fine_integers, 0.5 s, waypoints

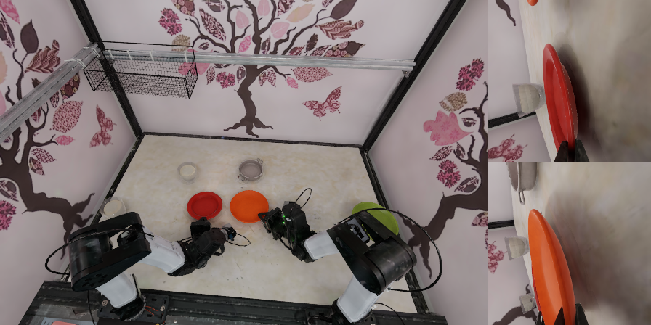R 314 -67 34, 59 63 -51, -34 -38 -86, 7. L 280 146 31, 89 12 -44, -44 -5 -90, 6. Camera -83 -21 805, 65 4 -76, 7 -100 1
31364,-6707,3404,-19926,7770,-4494,685,27976,14554,3079,-16109,14219,-8715,562

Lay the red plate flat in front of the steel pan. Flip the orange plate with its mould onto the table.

30898,-6675,2898,-20079,7600,-4268,1687,27691,14534,2968,-16002,14397,-8790,1708
